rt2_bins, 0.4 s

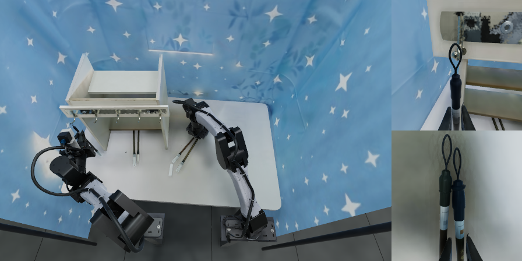R 430 -8 15, 6 -5 -100, -49 -87 1, 15. L 285 445 254, 98 21 -2, 21 -98 1, 9. Camera -117 10 947, 53 0 -85, 3 -100 2

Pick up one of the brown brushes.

0 121 122 131 170 107 129 217 131 128 127 128 128 128 255
